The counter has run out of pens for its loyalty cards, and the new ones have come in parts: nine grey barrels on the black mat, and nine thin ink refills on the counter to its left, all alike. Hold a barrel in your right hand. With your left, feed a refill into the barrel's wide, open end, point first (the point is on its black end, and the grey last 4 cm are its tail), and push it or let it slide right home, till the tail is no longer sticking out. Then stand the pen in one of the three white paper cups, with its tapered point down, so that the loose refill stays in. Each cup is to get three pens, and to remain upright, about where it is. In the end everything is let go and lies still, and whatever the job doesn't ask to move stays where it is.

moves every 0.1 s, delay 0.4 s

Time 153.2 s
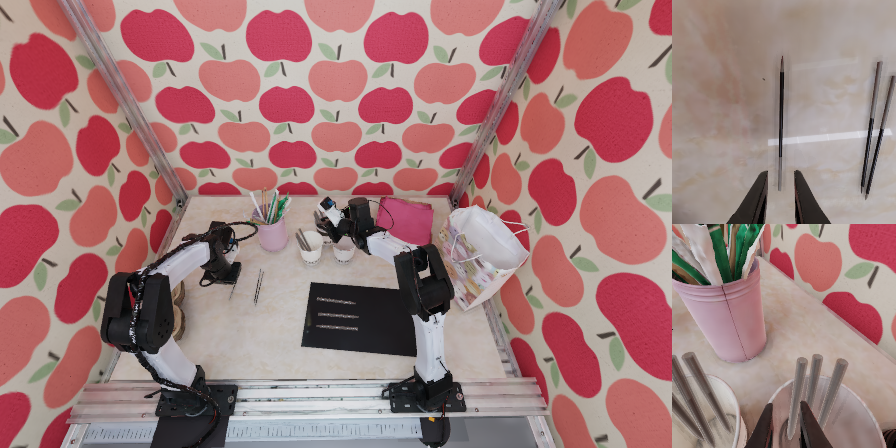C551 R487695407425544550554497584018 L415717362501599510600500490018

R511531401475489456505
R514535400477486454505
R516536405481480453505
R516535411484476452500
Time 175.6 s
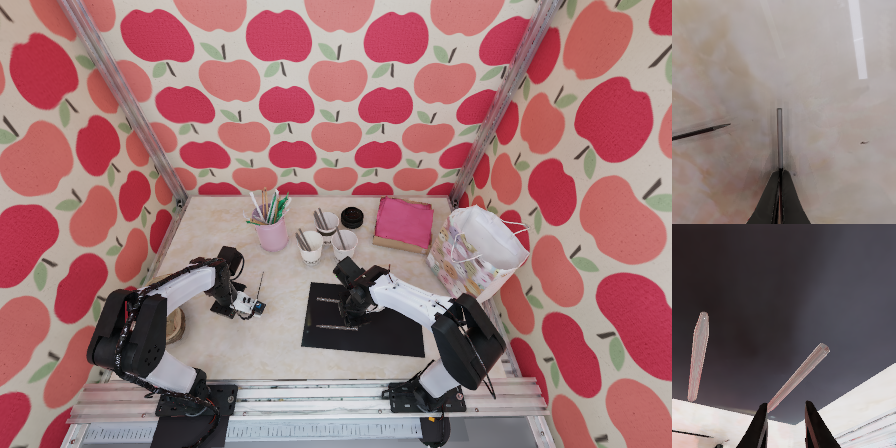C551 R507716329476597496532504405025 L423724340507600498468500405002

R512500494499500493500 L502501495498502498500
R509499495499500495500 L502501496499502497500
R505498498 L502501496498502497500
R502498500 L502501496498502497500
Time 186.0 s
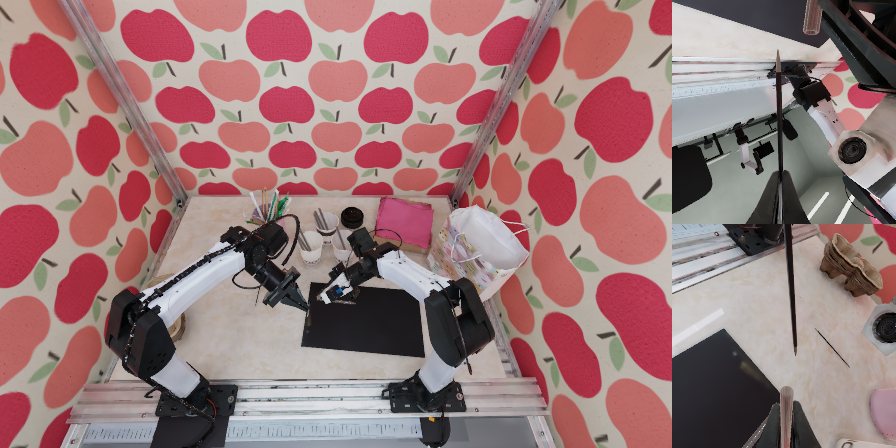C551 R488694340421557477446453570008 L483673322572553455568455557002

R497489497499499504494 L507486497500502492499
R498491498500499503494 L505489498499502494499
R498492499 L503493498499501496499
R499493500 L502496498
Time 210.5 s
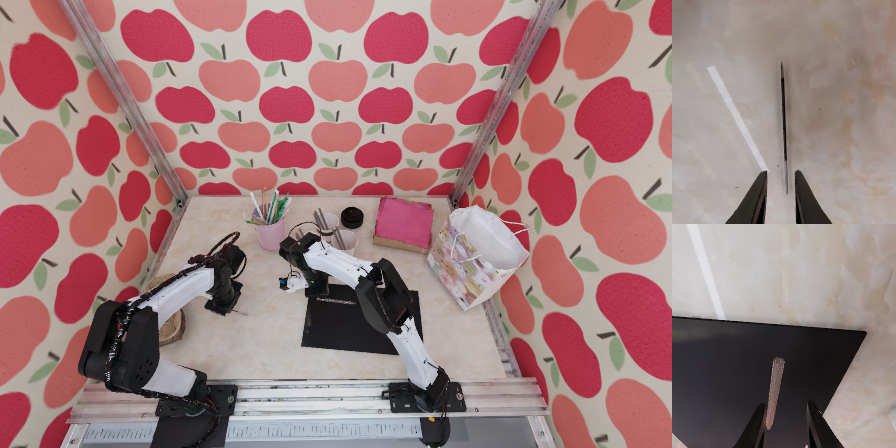C551 R490717352517598500502500600027 L418717341489599503533500594019

R498514498499504500500 L502516497
R499513497498503500500 L502512497
R499510497 L502509497
R499508497 L501508496
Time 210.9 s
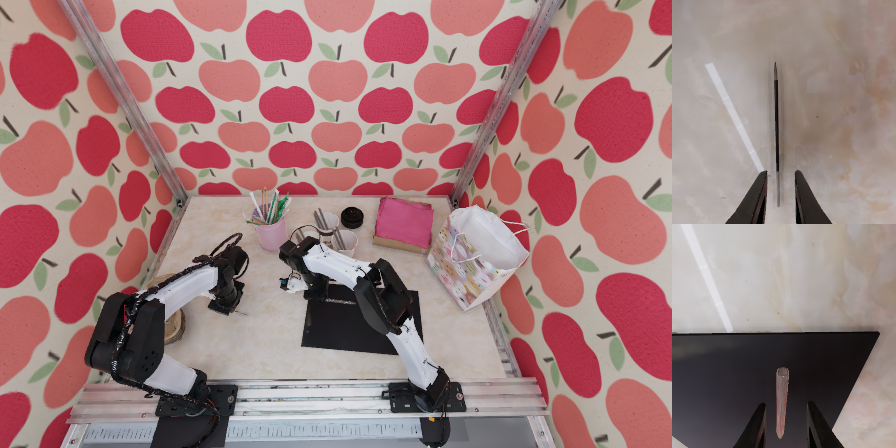C551 R490719351518598499511499599027 L419721342489599503530501595019

R500508497498501500495 L501507495
R500508497498501499495 L501507495
R500507497498501499486 L501506495
R500505498499501500489 L501504497
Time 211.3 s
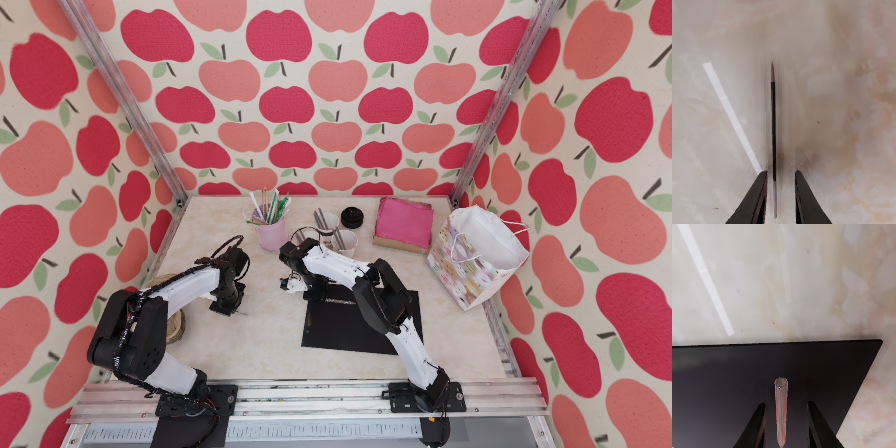C551 R490721351517598499512499599027 L419723343490599504529499596019

R500501499500500500483 L502503498
R499499500500500501488 L502503498
R499498499500500501493 L501503498500500500490
R499498499500500501493 L501503498500500499490
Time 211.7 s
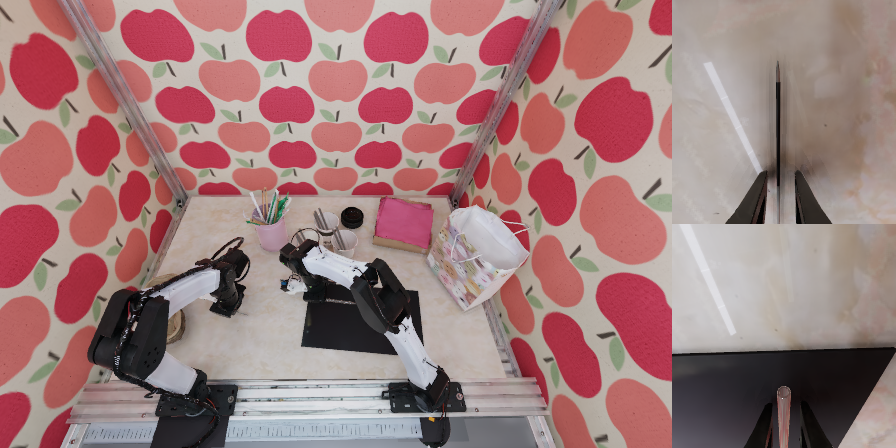C551 R490723350518598497513500599015 L419724342489599503529500596019

R499499499500500501493 L502503500500500499485
L503503503502500499490
L503504505503500498500
L504504506503500498500
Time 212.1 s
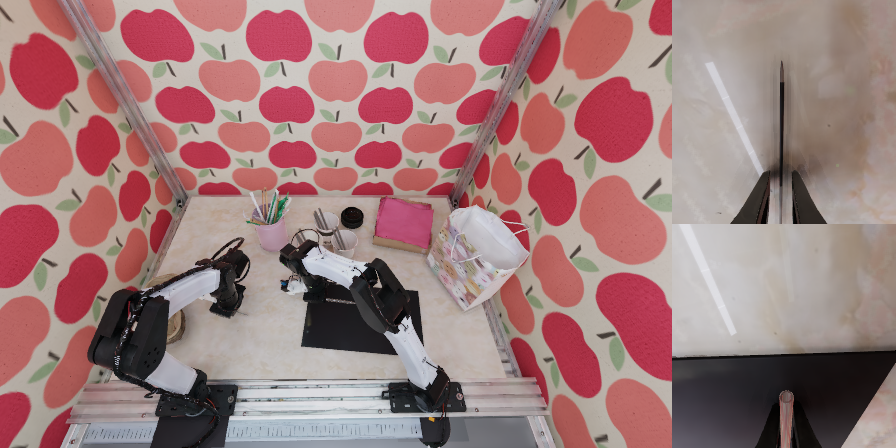C551 R490724350518598498514500599008 L419724341489599502529501596012

L504504506503501498500
L504503505503500498499
L504503506503500498499
L504504506503500498499
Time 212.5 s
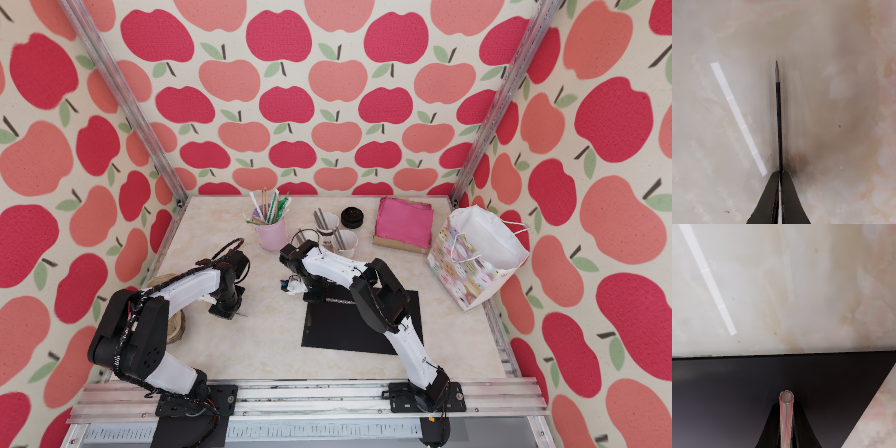C551 R490724350518598498514500599008 L418724340488599500528503596002

L504504506503500498499
L504503506503501498499
R499492500499499501494 L507495505503501496499
R499485500498499502494 L510486505502502494499
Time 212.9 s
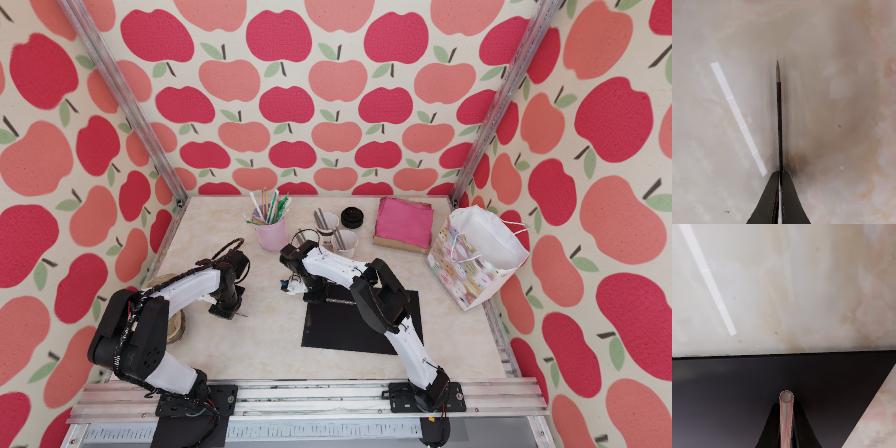C551 R490724350518598498514500599008 L418724340488599500528503596002

R499469499495495508494 L522465500501504484499
R500453500493492514494 L533444496500507475499
R500438501492485525494 L547429487499512467499
R503429502492481533494 L556426476496517463499
R503436499495475539494 L563432465493523462499
R503449492497471542494 L569435460493527461499
R500466488502468544494 L574436459494530461499
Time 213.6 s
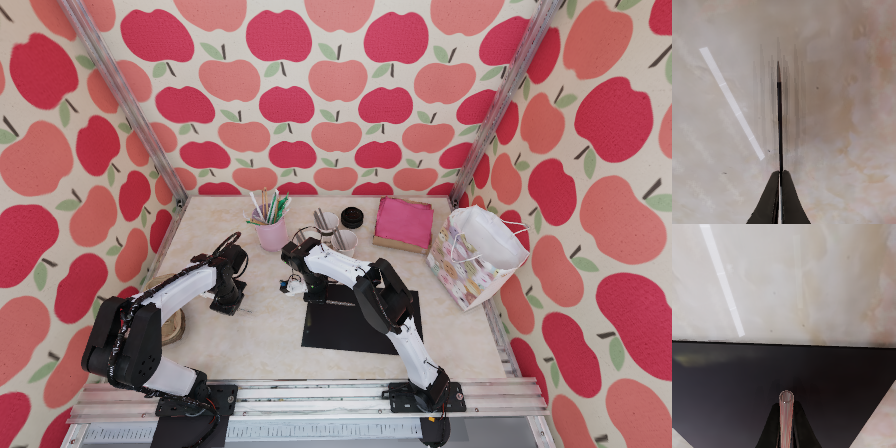C551 R489719347510599490509509599008 L425715342502600503532497595002

R494473491508467547494 L575434459495531460499
R489477495515467549494 L576433461496531458499
R485476498521468551494 L576433462495531456499
R482477498526470550494 L574439467493530456499
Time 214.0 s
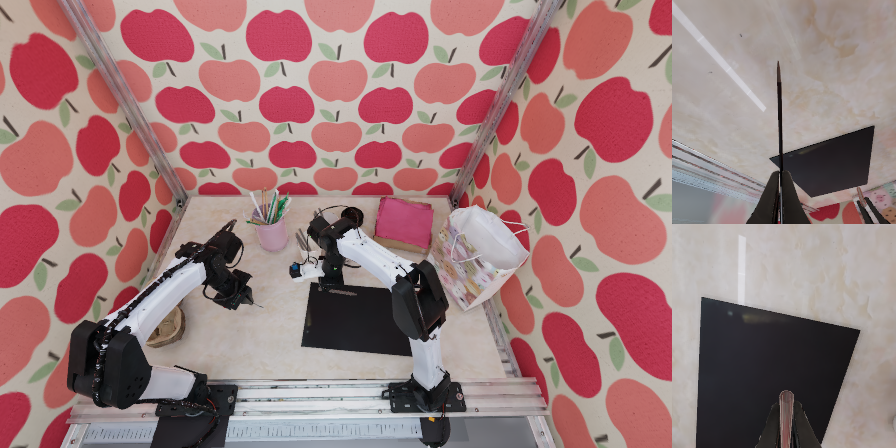C551 R492701347475595483486514598008 L442697336535593496547486587002

R481477498528471548494 L571442471493529457499
R480476498527476540494 L557456482494523465499
R481476498524480534494 L545466492496518472499
R486477499518487524494 L528478501499511480499
